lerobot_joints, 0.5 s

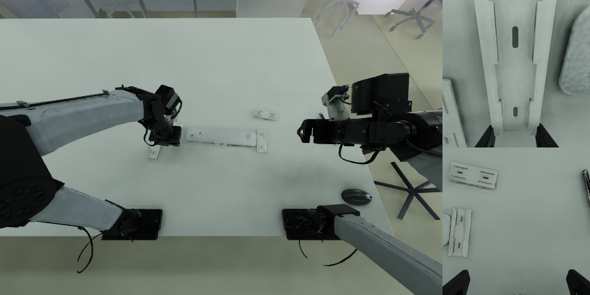R joints 4 64 52 -51 3 4, 269 -299 152, 46 -1 -89, -2 -100 0, 94. L joints -21 104 65 -54 0 -17, 279 200 31, -4 2 -100, -8 -100 -1, 40. Camera 58 2 558, 36 0 -93, 0 -100 0
{"right_j1.pos": 4.3, "right_j2.pos": 64.2, "right_j3.pos": 52.2, "right_j4.pos": -51.0, "right_j5.pos": 2.6, "right_j6.pos": 4.4, "right_grip.pos": 99, "left_j1.pos": -21.4, "left_j2.pos": 103.5, "left_j3.pos": 65.0, "left_j4.pos": -54.2, "left_j5.pos": 0.4, "left_j6.pos": -17.3, "left_grip.pos": 42}

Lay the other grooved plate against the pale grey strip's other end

{"right_j1.pos": 4.3, "right_j2.pos": 64.2, "right_j3.pos": 52.2, "right_j4.pos": -51.0, "right_j5.pos": 2.6, "right_j6.pos": 4.4, "right_grip.pos": 100, "left_j1.pos": -20.9, "left_j2.pos": 103.1, "left_j3.pos": 65.9, "left_j4.pos": -53.2, "left_j5.pos": 0.2, "left_j6.pos": -15.9, "left_grip.pos": 0}
